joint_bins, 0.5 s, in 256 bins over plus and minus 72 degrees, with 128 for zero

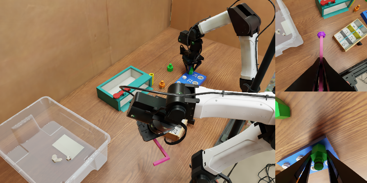R joints -13 112 73 -52 -1 19, 337 -327 40, -2 1 -100, -52 -85 0, 34. L joints 28 57 55 -69 26 50, 208 277 203, 46 -25 -85, -45 -89 1, 8. Camera -44 666 779, 46 -60 -66, -79 -61 0

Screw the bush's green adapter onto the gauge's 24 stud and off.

129 128 128 128 128 163 92 128 128 128 128 128 128 0
